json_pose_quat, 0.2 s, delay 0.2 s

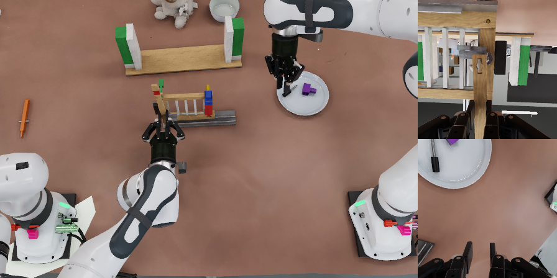R 344 -226 203, -50 -6 -86, -65 -63 42, 27. L 277 148 148, 100 4 -3, -4 100 -5, 18. Camera -298 -1 1232, 41 1 -91, -1 -100 -1
{"right": {"position": [0.344, -0.226, 0.203], "rotation": [0.138, 0.875, -0.407, -0.221], "gripper": 0.027}, "left": {"position": [0.277, 0.148, 0.148], "rotation": [0.696, -0.033, 0.717, -0.003], "gripper": 0.018}}

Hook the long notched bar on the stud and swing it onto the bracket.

{"right": {"position": [0.345, -0.231, 0.200], "rotation": [0.125, 0.888, -0.395, -0.199]}, "left": {"position": [0.281, 0.154, 0.140], "rotation": [0.710, -0.018, 0.704, 0.013], "gripper": 0.000}}
